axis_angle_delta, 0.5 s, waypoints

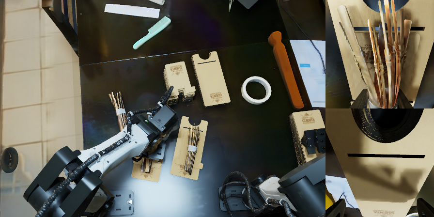R 159 -442 80, 21 -3 -98, -8 100 -5, 93. L 154 80 24, 0 0 -100, -21 -98 0, 34. Camera -17 43 918, 33 -1 -94, -4 -100 0

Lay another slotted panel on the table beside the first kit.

right position: 0.0 0.0 0.0; gripper: 9.4
left position: 0.0 0.1 -0.1; rotation: -0.36 -0.93 -0.04 0.7; gripper: 5.8
